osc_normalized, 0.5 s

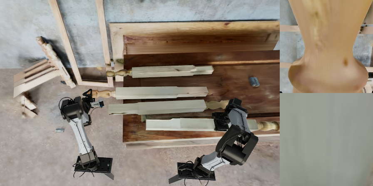R 268 -432 96, 14 2 -99, -99 -5 -14, 66. L 473 418 42, 99 -7 -12, -12 -1 -99, 94. Camera -140 39 999, 56 2 -83, 6 -100 2

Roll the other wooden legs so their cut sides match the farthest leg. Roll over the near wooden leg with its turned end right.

[0.246, 0.027, 0.004, -0.003, -0.002, 0.061, 0.47, -0.364, 0.103, -0.007, -0.060, 0.274, -0.010, -0.99]
